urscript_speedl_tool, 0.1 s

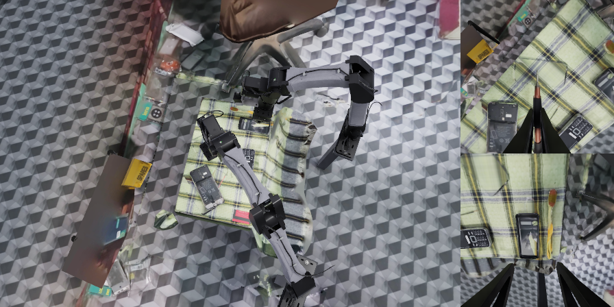R 113 1200 535, -14 99 1, 21 2 98, 68. L -61 1215 405, -18 94 28, 85 0 53, 11. Camera 1296, 0 95 30, 100 0 0

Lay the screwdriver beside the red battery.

speedl(in_tool([0.000, 0.000, 0.000, 0.00, 0.00, 0.00]), a=5) # right
rq_move(67) # right
speedl(in_tool([-0.160, -0.053, -0.013, 0.37, -0.23, -0.95]), a=5) # left
rq_move(255) # left
